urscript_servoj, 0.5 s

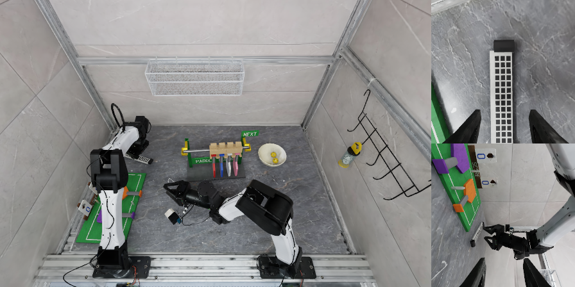R joints 56 114 46 66 -16 -91, 248 148 150, 31 95 -4, 1 4 100, 43. L joints 0 137 117 -60 -23 -67, 507 371 49, 16 39 -90, 93 -37 1, 55. Camera -128 -44 890, 64 0 -77, 0 -100 0
servoj([0.9826, 1.9840, 0.7984, 1.1433, -0.2835, -1.5838]) # right
rq_move(138) # right
servoj([-0.0036, 2.3944, 2.0362, -1.0446, -0.4056, -1.1739]) # left
rq_move(107) # left

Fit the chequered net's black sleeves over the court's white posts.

rq_move(135) # right
servoj([0.0131, 2.4166, 1.9918, -0.9875, -0.4056, -1.1732]) # left
rq_move(104) # left
